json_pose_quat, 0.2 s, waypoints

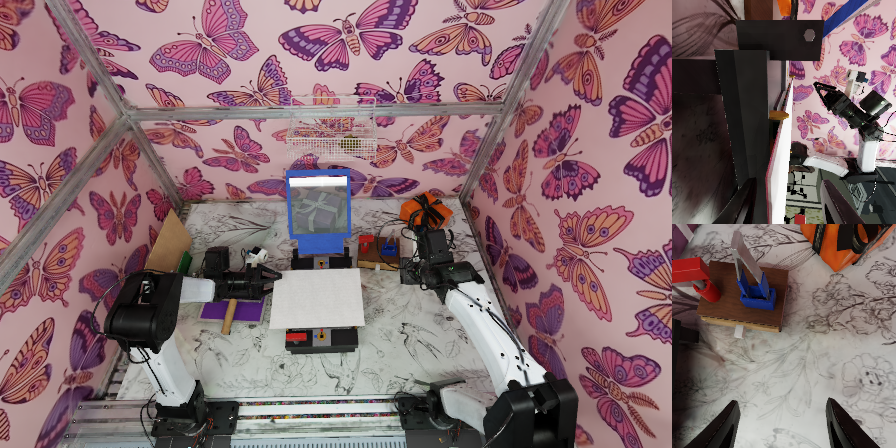R 316 -267 178, 57 0 -82, 0 -100 0, 60. L 326 118 107, 4 -100 -9, 2 -8 100, 46. Camera -93 -46 888, 63 -1 -78, -2 -100 -1
{"right": {"position": [0.316, -0.267, 0.178], "rotation": [0.001, 0.955, 0.002, 0.296], "gripper": 0.060}, "left": {"position": [0.326, 0.118, 0.107], "rotation": [0.676, 0.736, 0.023, 0.009], "gripper": 0.046}}

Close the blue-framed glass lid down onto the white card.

{"left": {"position": [0.329, 0.118, 0.113], "rotation": [0.677, 0.736, 0.022, 0.014]}}
